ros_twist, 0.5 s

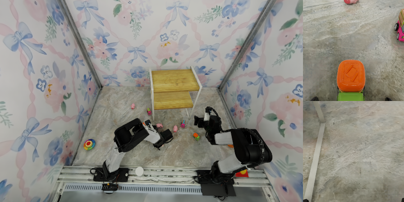R 377 -298 62, 89 4 -45, 3 -100 -3, 93. L 305 110 15, 78 46 -44, 51 -86 1, 65. Camera -127 61 869, 63 2 -78, 2 -100 -1

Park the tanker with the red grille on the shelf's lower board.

right_twist: {linear: {x: 0.000, y: 0.000, z: 0.000}, angular: {x: 0.00, y: 0.00, z: 0.00}}
right_gripper: {position: 0.093}
left_twist: {linear: {x: 0.000, y: 0.000, z: -0.001}, angular: {x: -0.01, y: 0.01, z: -0.01}}
left_gripper: {position: 0.052}
